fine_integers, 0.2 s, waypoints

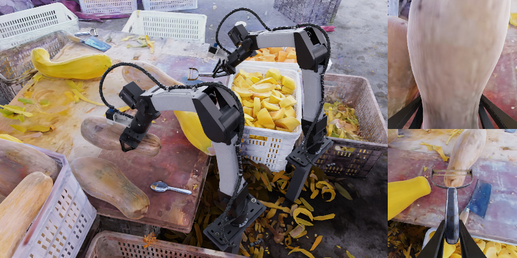R 478 -168 469, 51 50 -70, 69 -72 -1, 24. L 418 318 437, 38 26 -89, 50 -86 -4, 80. Camera -281 673 1210, 53 -50 -69, -68 -73 1
47764,-16847,46912,-24616,-9854,-10328,2438,41759,31831,43709,-28070,-7464,-6713,7985

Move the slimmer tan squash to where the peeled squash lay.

47716,-16894,46852,-24596,-9784,-10396,1444,44286,32478,45109,-27639,-7721,-8418,3805
